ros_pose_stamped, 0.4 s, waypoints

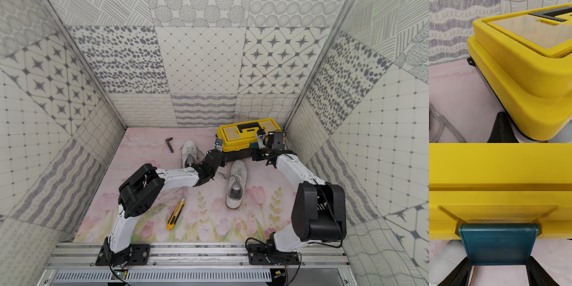R 434 -297 140, 65 13 -75, 21 -98 1, 64. L 450 -97 123, 89 -29 -36, -31 -95 -1, 0. Camera -43 -61 800, 63 -1 -78, 0 -100 1
right_pose: {position: {x: 0.4345, y: -0.2970, z: 0.1405}, orientation: {x: -0.930, y: -0.098, z: -0.352, w: 0.034}}
right_gripper: {position: 0.0644}
left_pose: {position: {x: 0.4497, y: -0.0968, z: 0.1233}, orientation: {x: 0.814, y: -0.134, z: 0.559, w: 0.084}}
left_gripper: {position: 0.0000}

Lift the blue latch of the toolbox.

right_pose: {position: {x: 0.4213, y: -0.2983, z: 0.1304}, orientation: {x: -0.933, y: -0.100, z: -0.344, w: 0.038}}
right_gripper: {position: 0.0787}
left_pose: {position: {x: 0.4498, y: -0.0969, z: 0.1234}, orientation: {x: 0.814, y: -0.134, z: 0.559, w: 0.084}}
